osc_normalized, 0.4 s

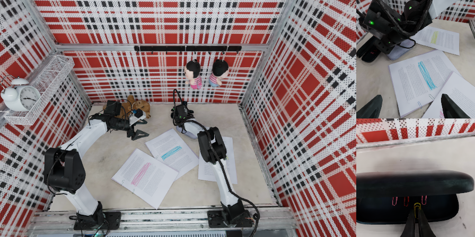R 598 -115 37, 73 -11 -67, -14 -99 1, 7. L 384 102 208, 16 -85 -51, -98 -21 4, 80. Camera -112 -52 899, 63 -2 -78, -2 -100 1

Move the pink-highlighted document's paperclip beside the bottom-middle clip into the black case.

[0.000, -0.001, 0.001, 0.007, -0.002, 0.003, 0.90, 0.007, 0.000, -0.010, 0.011, -0.008, 0.000, -0.75]
